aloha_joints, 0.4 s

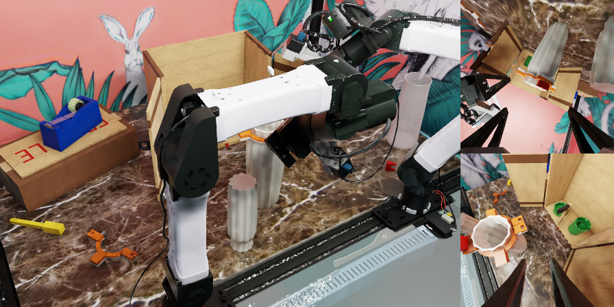R joints 27 63 62 -47 -22 -22, 241 -115 240, 40 61 -68, 84 -55 0, 39. L joints -96 93 94 -87 -54 65, 108 2 268, 79 -13 -60, -16 90 -40, 97. Camera -474 480 797, 67 -40 -62, -51 -86 0
[-1.674, 1.619, 1.637, -1.521, -0.938, 1.132, 0.99, 0.466, 1.094, 1.086, -0.816, -0.383, -0.388, 0.40]

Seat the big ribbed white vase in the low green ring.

[-1.617, 1.512, 1.552, -1.364, -0.815, 0.878, 1.00, 0.576, 1.099, 1.008, -0.571, -0.040, -0.022, 0.41]
